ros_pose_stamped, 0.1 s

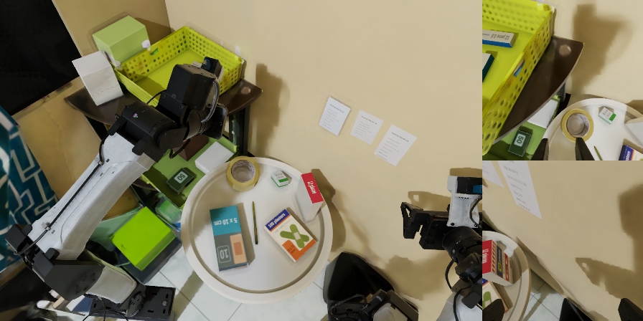R 188 -347 394, 83 2 -55, 2 -100 0, 95. L 366 114 449, 75 -23 -62, -30 -96 0, 24. Camera -83 31 960, 53 3 -84, 7 -100 1
right_pose: {position: {x: 0.1882, y: -0.3474, z: 0.3938}, orientation: {x: -0.881, y: -0.009, z: -0.474, w: 0.008}}
right_gripper: {position: 0.0946}
left_pose: {position: {x: 0.3656, y: 0.1142, z: 0.4492}, orientation: {x: 0.891, y: -0.134, z: 0.428, w: 0.067}}
left_gripper: {position: 0.0242}

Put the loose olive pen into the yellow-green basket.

right_pose: {position: {x: 0.1882, y: -0.3473, z: 0.3939}, orientation: {x: -0.880, y: -0.010, z: -0.474, w: 0.008}}
left_pose: {position: {x: 0.3430, y: 0.0912, z: 0.3896}, orientation: {x: 0.905, y: -0.045, z: 0.422, w: 0.032}}
left_gripper: {position: 0.0234}
